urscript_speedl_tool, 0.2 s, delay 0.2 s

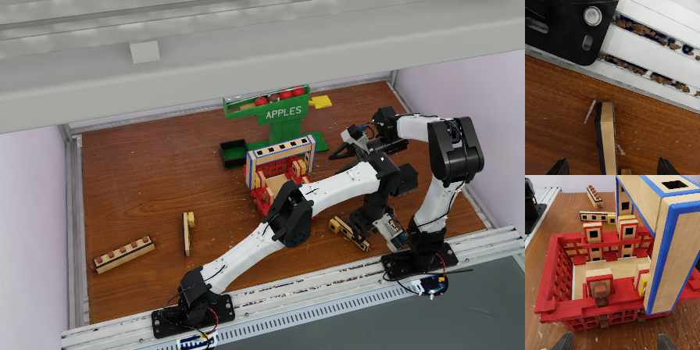R 218 1011 958, -92 35 -18, -19 0 98, 60. L 291 1093 781, 1 100 -5, -79 -2 -61, 57. Camera 1164, 1 74 67, 100 -1 0

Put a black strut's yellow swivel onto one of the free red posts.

speedl(in_tool([0.000, 0.000, 0.000, 0.00, 0.00, 0.00]), a=5) # right
rq_move(85) # right
speedl(in_tool([0.000, -0.002, 0.001, -0.02, 0.01, 0.00]), a=5) # left
rq_move(97) # left
